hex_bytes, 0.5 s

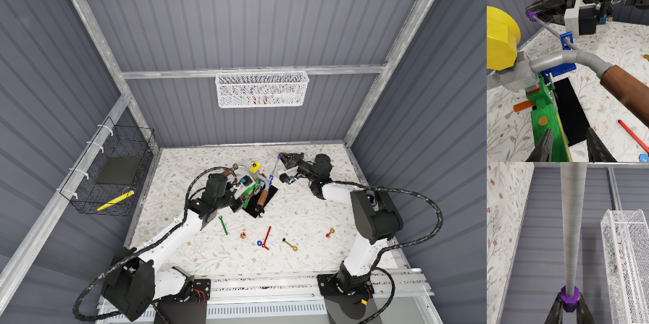R 163 682 597, -77 2 64, -2 -100 0, 14. L 8 700 418, 69 50 52, 53 14 -84, 34. Camera 898, -1 77 64, 100 1 0

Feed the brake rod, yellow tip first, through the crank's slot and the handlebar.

80780680C800800800E24800800800800800800A14
